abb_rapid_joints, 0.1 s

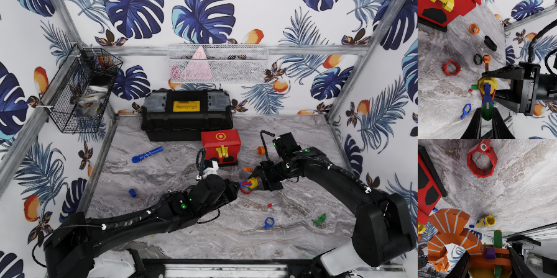R joints 20 88 64 -47 -34 96, 276 -101 151, 5 62 -78, -93 -25 -26, 41. L joints -59 75 46 0 -9 -71, 236 -28 203, 59 -64 -48, 0 -60 80, 14. Camera -122 54 900, 63 1 -78, 1 -100 0
T_ROB_R: MoveAbsJ [20.2,88.1,64.5,-47.3,-34.3,95.8], vmax, fine, tool0;
T_ROB_R: g_MoveTo 40.6;
T_ROB_L: MoveAbsJ [-58.6,75.2,45.9,0.0,-9.5,-71.2], vmax, fine, tool0;
T_ROB_L: g_MoveTo 13.7;

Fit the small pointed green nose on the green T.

T_ROB_R: MoveAbsJ [20.2,88.1,64.5,-47.3,-34.2,95.8], vmax, fine, tool0;
T_ROB_R: g_MoveTo 0.0;
T_ROB_L: MoveAbsJ [-58.6,75.3,46.0,0.0,-9.5,-71.2], vmax, fine, tool0;
T_ROB_L: g_MoveTo 0.0;
